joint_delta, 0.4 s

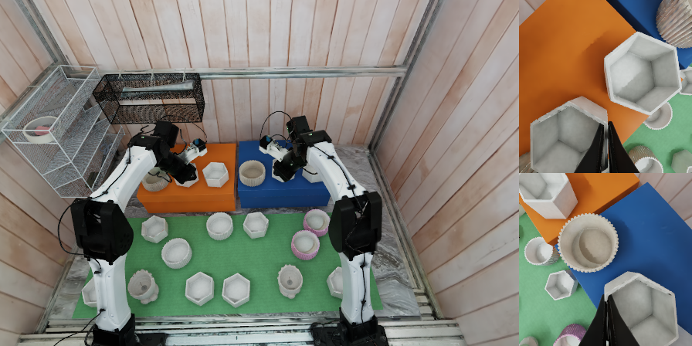R joints 15 121 117 -61 -20 -36, 473 -129 174, 30 43 -85, 81 -59 -2, 4. L joints -11 123 119 -65 16 31, 480 161 155, 28 -33 -90, -72 -69 3, 4. Camera -120 -64 885, 64 -1 -77, -3 -100 -1

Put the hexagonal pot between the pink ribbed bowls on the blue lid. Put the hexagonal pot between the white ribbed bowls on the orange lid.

R504505474538514518496 L504489479525496495496
